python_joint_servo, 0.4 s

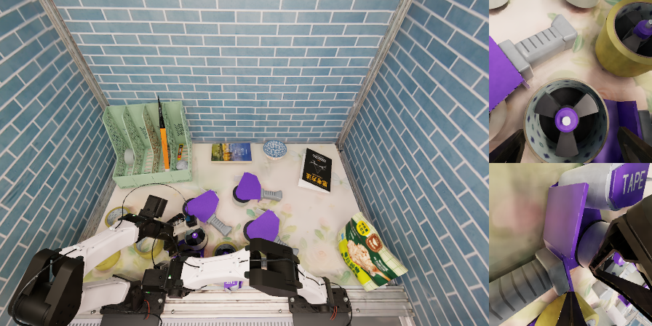R joints 88 125 94 -58 36 -6, 116 111 61, 58 0 -81, 81 4 58, 0. L joints -17 72 31 -28 35 53, 197 144 56, 11 -63 -77, -98 -22 4, 90. Camera -124 -48 880, 64 -1 -77, -1 -100 1
right.servo_j([1.530, 2.175, 1.648, -1.010, 0.632, -0.101])
right.gripper.move(0.000)
left.servo_j([-0.293, 1.257, 0.533, -0.487, 0.608, 0.930])
left.gripper.move(0.090)

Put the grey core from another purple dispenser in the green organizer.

right.servo_j([1.534, 2.197, 1.610, -0.924, 0.625, -0.096])
left.servo_j([-0.389, 1.351, 0.508, -0.287, 0.548, 0.811])
left.gripper.move(0.091)
